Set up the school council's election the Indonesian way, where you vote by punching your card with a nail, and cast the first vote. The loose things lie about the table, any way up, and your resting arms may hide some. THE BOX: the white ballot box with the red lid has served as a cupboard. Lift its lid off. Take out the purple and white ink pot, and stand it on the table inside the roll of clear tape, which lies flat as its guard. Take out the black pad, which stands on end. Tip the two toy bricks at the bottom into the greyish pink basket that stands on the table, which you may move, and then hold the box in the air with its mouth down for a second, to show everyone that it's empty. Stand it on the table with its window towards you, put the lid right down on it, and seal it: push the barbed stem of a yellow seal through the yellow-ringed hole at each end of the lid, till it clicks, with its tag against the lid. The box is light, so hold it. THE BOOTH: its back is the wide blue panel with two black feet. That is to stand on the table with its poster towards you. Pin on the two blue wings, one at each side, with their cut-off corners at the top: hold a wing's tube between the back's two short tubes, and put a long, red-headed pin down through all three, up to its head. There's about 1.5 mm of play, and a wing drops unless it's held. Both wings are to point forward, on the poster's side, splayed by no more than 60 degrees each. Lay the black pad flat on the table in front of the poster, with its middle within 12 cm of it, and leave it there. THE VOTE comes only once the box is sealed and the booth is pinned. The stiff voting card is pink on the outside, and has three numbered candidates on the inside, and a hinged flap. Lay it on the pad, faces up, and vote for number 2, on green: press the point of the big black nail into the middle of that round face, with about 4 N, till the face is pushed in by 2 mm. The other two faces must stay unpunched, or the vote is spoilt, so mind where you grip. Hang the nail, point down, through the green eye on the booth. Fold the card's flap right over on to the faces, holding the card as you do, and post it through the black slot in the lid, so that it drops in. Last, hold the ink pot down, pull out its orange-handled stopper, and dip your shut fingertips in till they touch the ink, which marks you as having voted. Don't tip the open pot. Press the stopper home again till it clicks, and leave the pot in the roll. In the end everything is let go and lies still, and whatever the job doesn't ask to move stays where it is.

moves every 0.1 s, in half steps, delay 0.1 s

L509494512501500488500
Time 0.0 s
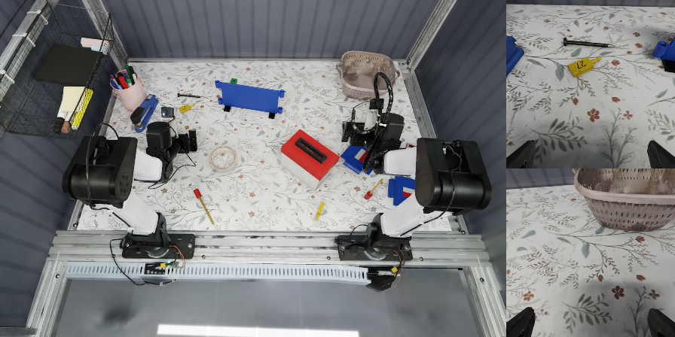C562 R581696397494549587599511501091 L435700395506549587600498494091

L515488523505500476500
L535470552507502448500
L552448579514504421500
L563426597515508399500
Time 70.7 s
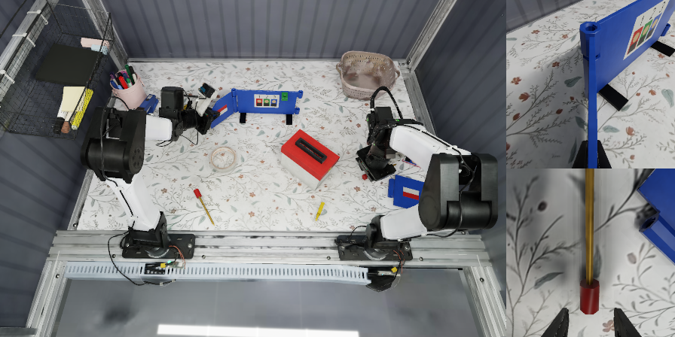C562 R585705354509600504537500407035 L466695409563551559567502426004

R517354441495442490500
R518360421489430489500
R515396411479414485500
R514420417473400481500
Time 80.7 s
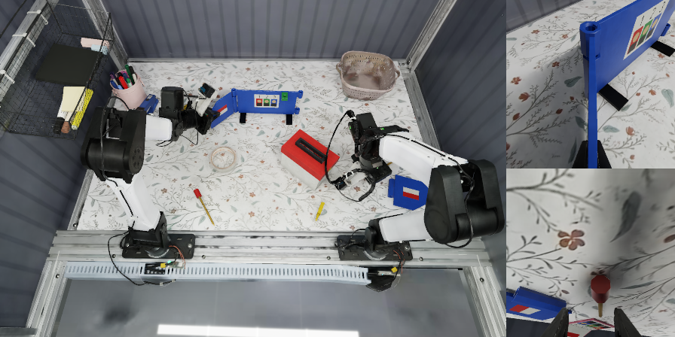C562 R588704352535592515459501591035 L466695409563551558567502426004

R497514518506492502500
R499512516504494500500
R503516510
R505516510
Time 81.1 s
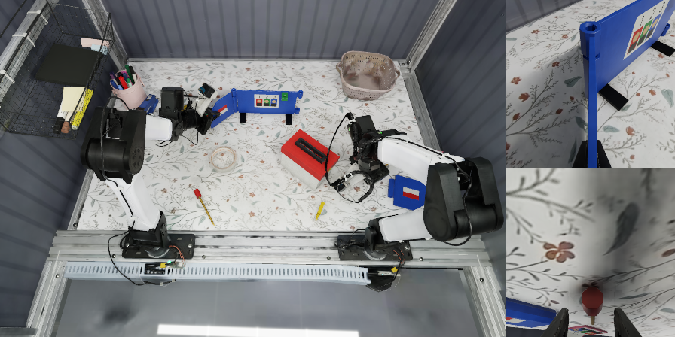C562 R587707353534592518455499589035 L466695409563551558567502426004

R504512508
R502510508
R502510508
R502508506
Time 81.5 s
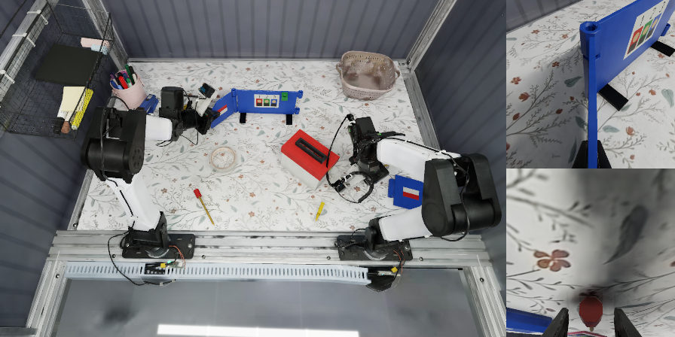C562 R588709354534592518455499589035 L466695409563551558567502426004

R502504504
hold
hold
hold
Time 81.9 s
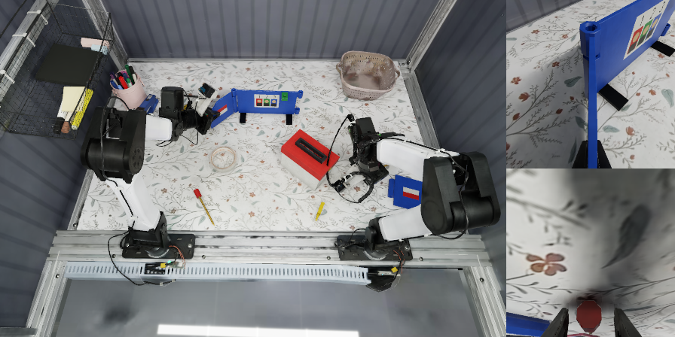C562 R588710354534592519455499589035 L466695409563551558567502426004

hold
R500502500
R500504500
hold
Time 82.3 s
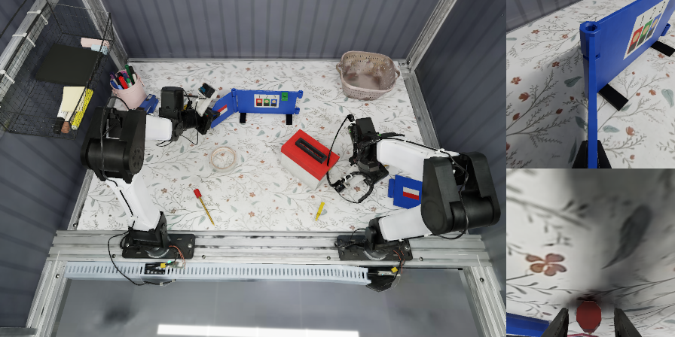C562 R588710354534592519454499589035 L466695409563551558567502426004

hold
R500502502500500500464
R500502502500500500464
R500500500500500500484
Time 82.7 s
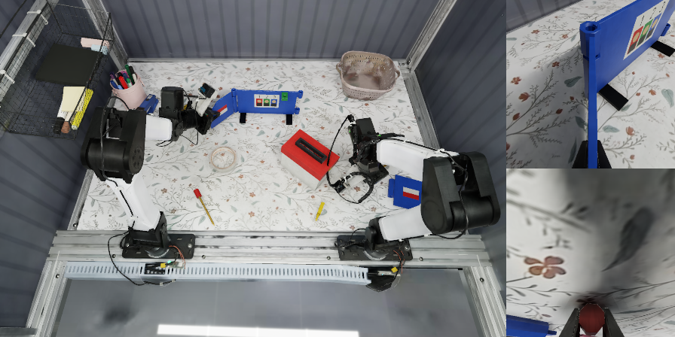C562 R588711355534592519454498589016 L466695409563551558567502426004

R500500500500500500484
R500500500500500500484
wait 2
R500488500
R500476500
R500448498
R500420500
